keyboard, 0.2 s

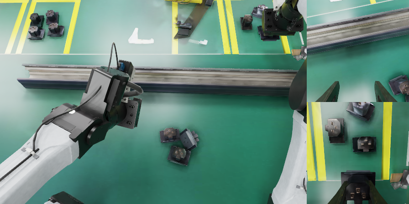R 322 624 538, 3 94 35, 100 -2 -4, 32. L -103 592 289, 18 80 57, 96 -1 -29, 55. Camera 699, -5 89 44, 100 6 0

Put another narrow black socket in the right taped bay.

R> d3 f3 w2 x32 L> d18 f2 s22 k1 e1
